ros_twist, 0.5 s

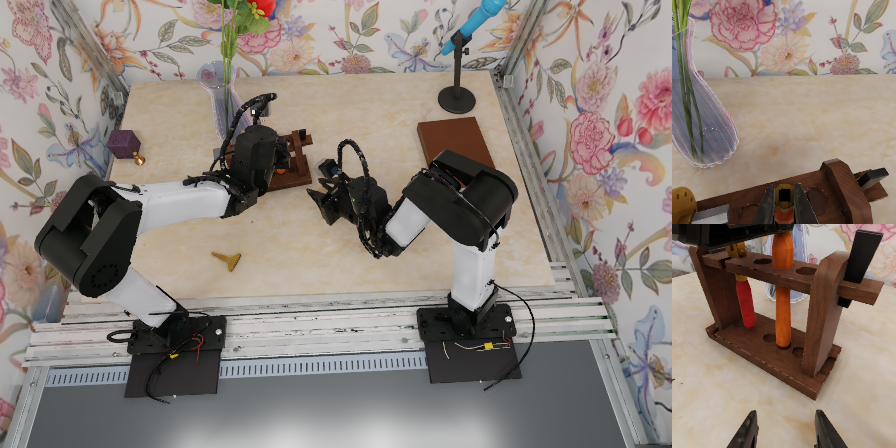R 313 2 79, 68 67 -28, 70 -71 0, 35. L 397 97 167, 93 -9 -35, -9 -100 1, 14. Camera -191 -34 829, 47 -1 -88, -4 -100 -1

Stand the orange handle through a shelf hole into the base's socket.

right_twist: {linear: {x: 0.000, y: 0.000, z: 0.000}, angular: {x: 0.00, y: 0.00, z: 0.00}}
right_gripper: {position: 0.036}
left_twist: {linear: {x: 0.000, y: 0.000, z: -0.012}, angular: {x: 0.00, y: 0.00, z: 0.00}}
left_gripper: {position: 0.000}
